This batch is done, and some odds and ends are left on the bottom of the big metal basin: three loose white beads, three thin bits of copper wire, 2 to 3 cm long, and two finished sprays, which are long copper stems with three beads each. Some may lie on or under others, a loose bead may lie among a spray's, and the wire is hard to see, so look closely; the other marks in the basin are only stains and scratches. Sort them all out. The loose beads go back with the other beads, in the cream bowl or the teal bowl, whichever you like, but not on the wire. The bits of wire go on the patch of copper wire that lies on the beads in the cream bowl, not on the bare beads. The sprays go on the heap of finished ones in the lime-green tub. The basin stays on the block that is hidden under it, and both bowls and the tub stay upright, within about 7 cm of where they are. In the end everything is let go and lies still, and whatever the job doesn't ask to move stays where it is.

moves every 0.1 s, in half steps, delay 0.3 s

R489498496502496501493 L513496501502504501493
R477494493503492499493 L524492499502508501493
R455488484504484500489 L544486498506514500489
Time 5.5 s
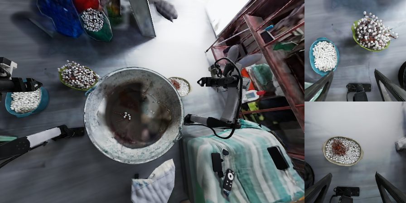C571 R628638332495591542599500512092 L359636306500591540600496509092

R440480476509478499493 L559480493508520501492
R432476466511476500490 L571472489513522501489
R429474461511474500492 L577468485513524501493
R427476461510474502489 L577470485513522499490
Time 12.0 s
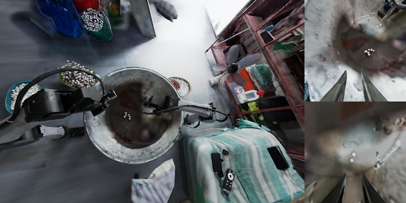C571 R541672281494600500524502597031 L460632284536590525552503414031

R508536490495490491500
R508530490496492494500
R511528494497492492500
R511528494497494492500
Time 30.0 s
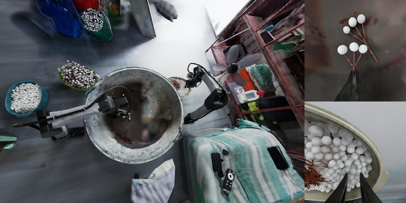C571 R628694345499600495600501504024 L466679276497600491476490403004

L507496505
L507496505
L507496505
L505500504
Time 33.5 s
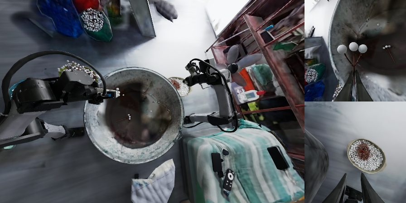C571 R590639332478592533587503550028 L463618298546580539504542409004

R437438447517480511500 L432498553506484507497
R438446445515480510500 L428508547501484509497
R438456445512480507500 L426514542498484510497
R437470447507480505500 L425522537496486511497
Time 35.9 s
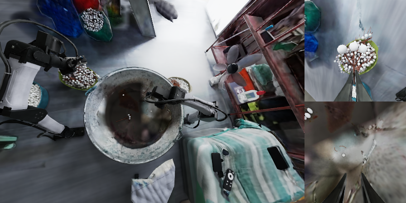C571 R541663292490599505536499593028 L400645343497594533545531416004

R485568455489480489500 L438568521491486518497
R491548464490484492500 L454554512492490516497
R495540470491488494500 L465550506494492515497
R492536476494490498500 L474546505497494512497
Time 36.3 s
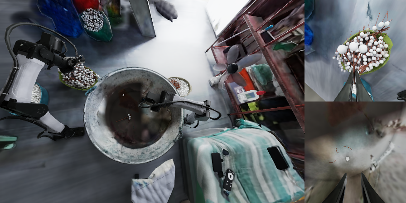C571 R538675287499600499527502596028 L391654348488595528551530419004

R495538474494490498500 L473546502496494511497
R496528477494490498500 L477532497496496509497
R497514480496492499500 L482528497497496507497
R497504481497492501500 L484530496497498507497
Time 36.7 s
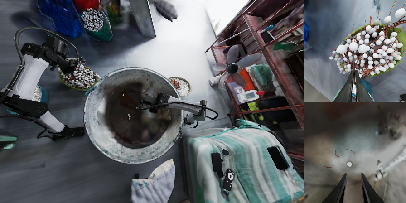C571 R537682285502600496524503597028 L386662351483595525552530420004

R497500481497494501500 L487530495497498507497
R497500481497494501500 L487528495497498507497
R496498483497494501500 L487520495500498506497
R497498486497494501500 L488518493500498506497
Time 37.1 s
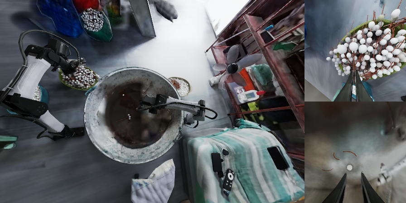C571 R538685285503600496523504597028 L385665351481595524553530421004

R498498493 L488520491500498506497
R500498496 L488514491500498506497
L488506491500498506520
L490500494502498505520
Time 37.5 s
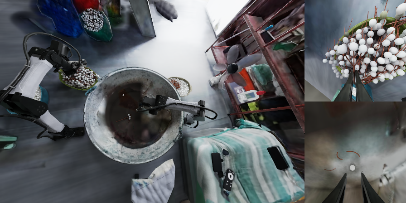C571 R537685283503600495521504598028 L384669351480595523553530421004

L490500494502498505513
L490500494
L490498492
L491494494
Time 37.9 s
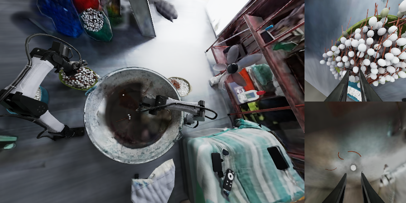C571 R537685283503600494520505598028 L384670351480595522553529421022

L495488496
L497488497
L498490499
L500496500
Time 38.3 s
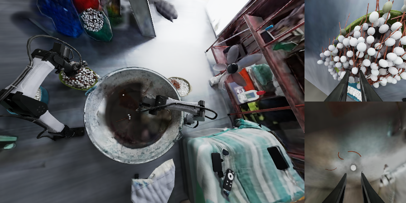C571 R537685283503600494520505598028 L383672350478595521553530421022

hold
hold
hold
R498510499
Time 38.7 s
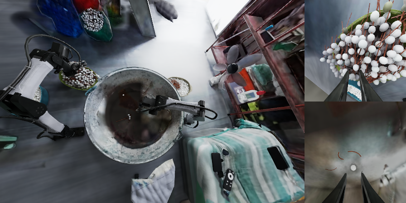C571 R537685283503600494520505598028 L383670350478595523553531421022

R497522497
R497528497
R499528497
R501524498
R500522500
R500516500
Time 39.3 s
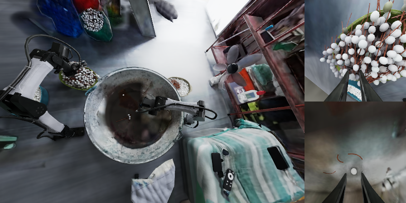C571 R537688282502600494520505598028 L383670350478595523553531421022

R500512500
R500510500501502498480
R497508501501502498480
R497506501501502498491
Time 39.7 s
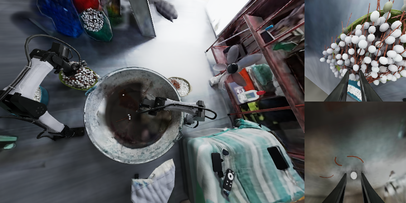C571 R537690282502600494520505598028 L383670350478595523553532421022

R497506501
R497506501
R497506501
R497496501500502500505
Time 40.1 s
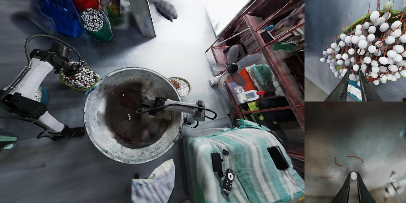C571 R537691282503600494520505598012 L383670350478595523553532421022

R497488501
R497468501
R495448502
R490428503
R488420504
R490440504
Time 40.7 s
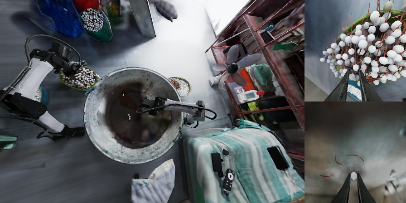C571 R538689282504600494520505598012 L383670350478595523553532421022

R490466504
R497484503
R497486503
R497486503
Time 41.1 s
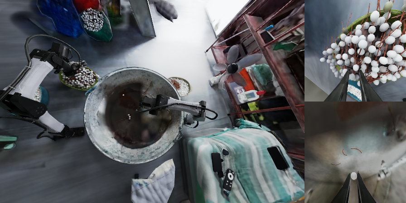C571 R537680282503600494520505598012 L383670350478595523553532421022

R497490503
R499494502
R499496502
R499496502
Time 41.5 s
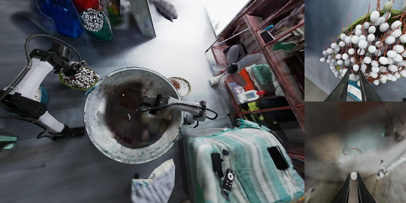C571 R536678282502600495520505598012 L383670350478595523553532421022

hold
hold
hold
R500476504501502503500 L500478500
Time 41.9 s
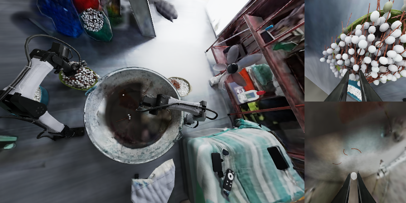C571 R536678282502600495520505598012 L383670350478595523553532421022

R502452507503504503500 L500458500
R503424520507512516500 L516422498504502495500
R508410533509518525500 L533400502511504489500
R522400543513526533500 L557410492511506483500
R531384553516532541500 L576426483512508475500
